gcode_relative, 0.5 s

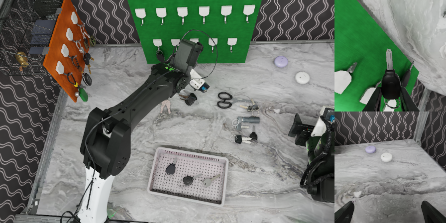R 364 -343 88, 93 -16 -33, -18 -98 -4, 90. L 551 77 138, 75 10 -65, -55 65 -53, 25. Camera -3 -1 868, 44 13 -89, 7 -99 -11

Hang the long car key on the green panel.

T2 G91 G1 X-0.6 Y0.7 Z-0.4 A-0.2 B0.0 C-0.1 S21.1
